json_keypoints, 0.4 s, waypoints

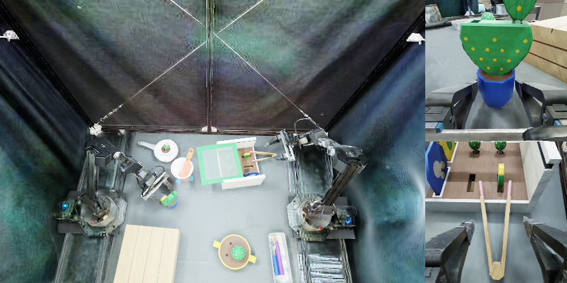R 294 -292 67, -15 87 -47, 98 18 2, 58. L 57 167 30, -64 -74 -20, -76 65 -1, 52. Camera -210 -10 1220, 43 -1 -90, 2 -100 2
{"right": {"points": [311.8, -395.8, 123.7, 255.3, -298.8, 65.9, 332.0, -284.5, 67.7]}, "left": {"points": [133.7, 255.7, 54.2, 29.9, 190.0, 30.1, 84.1, 143.2, 30.5]}}

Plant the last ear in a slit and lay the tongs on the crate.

{"right": {"points": [309.2, -403.4, 109.7, 252.5, -304.5, 55.2, 330.7, -291.8, 54.5]}, "left": {"points": [133.9, 255.5, 54.4, 34.4, 186.0, 30.3, 80.0, 146.6, 30.6]}}
